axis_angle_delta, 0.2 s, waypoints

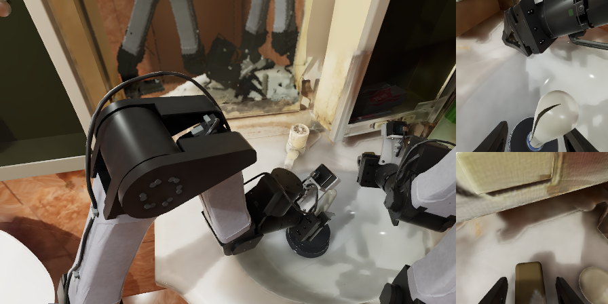R 362 -314 18, 86 -8 -51, -9 -100 0, 50. L 239 -167 15, 42 -80 -42, -88 -47 2, 59. Camera -84 22 543, 67 2 -74, 2 -100 0

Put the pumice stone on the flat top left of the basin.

right position: 0.0 -0.1 0.0; gripper: 4.4
left position: -1.0 2.0 1.7; rotation: -0.24 -0.93 0.29 0.3; gripper: 6.0
